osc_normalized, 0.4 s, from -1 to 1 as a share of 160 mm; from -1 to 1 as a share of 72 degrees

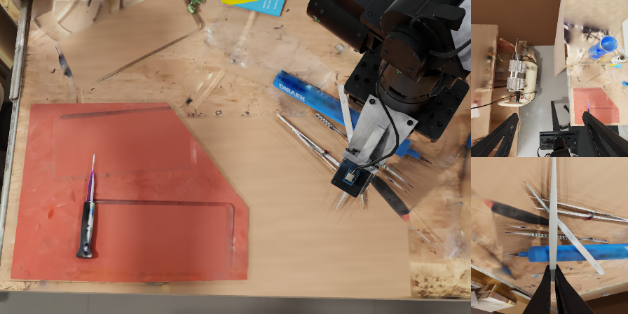R 260 -115 29, 7 -5 -100, 54 84 0, 8. L 273 442 306, 48 0 -88, -1 -100 0, 95. Camera 0 8 702, 30 7 -95, 2 -100 -7

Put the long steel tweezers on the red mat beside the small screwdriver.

[0.003, 0.004, 0.147, 0.000, 0.000, 0.000, 0.93, 0.000, 0.000, 0.000, 0.000, 0.000, 0.000, -1.00]
